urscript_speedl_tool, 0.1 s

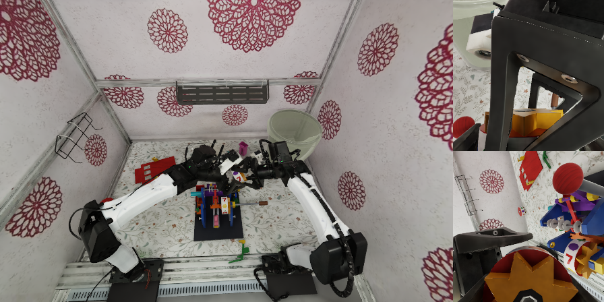R 52 597 389, -86 48 16, 45 87 -20, 71. L 47 598 385, 85 48 22, 31 -10 -95, 90. Camera 884, 0 76 65, 100 0 0

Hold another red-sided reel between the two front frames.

speedl(in_tool([0.000, 0.000, 0.000, 0.00, 0.00, 0.00]), a=5) # right
rq_move(173) # right
speedl(in_tool([-0.003, -0.003, 0.002, 0.00, 0.00, 0.00]), a=5) # left
rq_move(12) # left
